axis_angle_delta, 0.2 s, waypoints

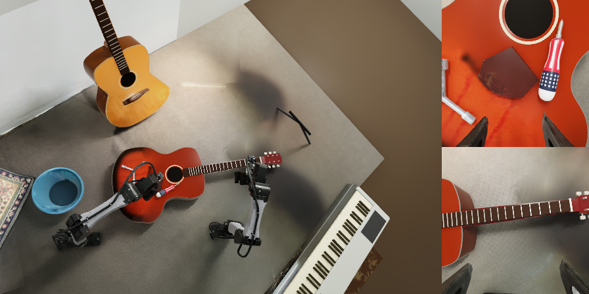R 278 -439 316, 49 1 -87, 1 -100 0, 92. L 238 43 196, 24 -28 -93, -77 -63 -1, 58. Camera 7 0 1664, 29 -22 -93, -6 -98 21

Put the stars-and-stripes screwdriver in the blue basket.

left position: -0.4 -3.3 -0.6; rotation: -0.09 0.02 -1.00 4.9; gripper: 5.6
